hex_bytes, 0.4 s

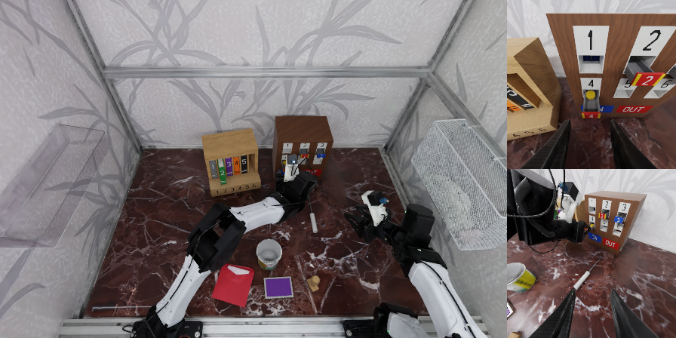R 311 712 419, -54 38 75, 81 0 58, 49. L 126 754 609, -2 34 94, 100 -1 2, 51. Camera 889, 0 77 64, 100 0 0

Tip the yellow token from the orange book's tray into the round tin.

8008008008008008007647FA80589D7FE82681D730
